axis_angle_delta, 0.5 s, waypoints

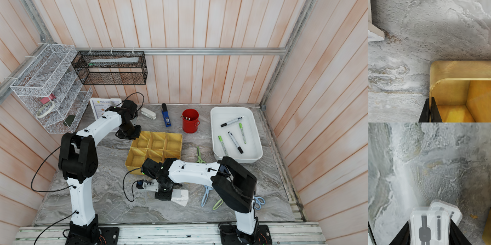R 160 33 38, -1 18 -98, 100 -8 -2, 46. L 437 196 74, 19 -3 -98, -10 -100 1, 3. Camera -124 -59 878, 64 -1 -77, -1 -100 0

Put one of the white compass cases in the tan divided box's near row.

right position: 0.1 -0.2 1.0; rotation: 0.02 -0.38 -0.92 1.2; gripper: 3.2
left position: -0.2 0.2 -0.3; rotation: 0.44 0.78 0.45 0.6; gripper: 0.0
